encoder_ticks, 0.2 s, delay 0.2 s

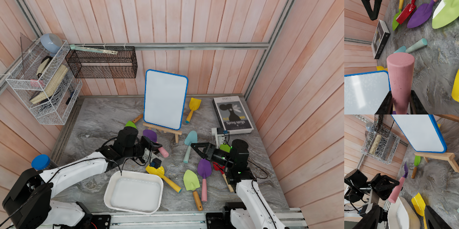R joints 0 50 20 14 -56 47, 255 -162 198, 53 83 -16, 34 -37 -86, 58. L joints -40 81 47 -1 22 84, 273 -4 154, 35 -78 -52, -52 31 -80, 22. Camera -120 -52 876, 63 -2 -77, -2 -100 0
2048,2618,2278,2209,1406,2586,58,1598,2969,2586,2042,2301,3008,22

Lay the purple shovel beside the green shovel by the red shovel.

2158,2753,2341,2299,1280,2743,58,1700,3047,2481,2556,2658,3133,17
